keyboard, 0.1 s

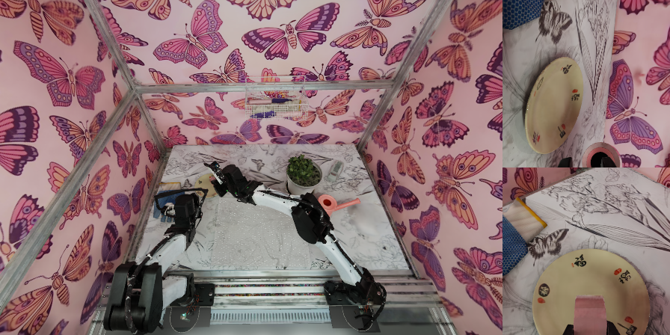R -173 779 549, -68 48 55, 63 0 78, 18. L -258 775 462, -15 45 88, -8 -89 45, 17. Camera 895, -1 78 63, 100 1 0

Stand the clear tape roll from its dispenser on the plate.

R> a4 f6 w4 x18
